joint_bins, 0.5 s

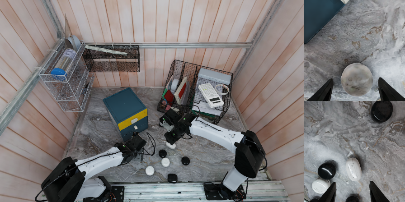R joints 45 98 76 -54 1 7, 257 -49 99, 17 17 -97, 63 -78 -2, 53. L joints -45 73 33 -31 -13 -33, 200 161 25, 37 -6 -93, -18 -98 -1, 72. Camera -111 66 888, 63 -1 -78, -2 -100 0

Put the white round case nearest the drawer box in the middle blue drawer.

128 128 128 128 128 128 136 129 132 126 131 127 128 175
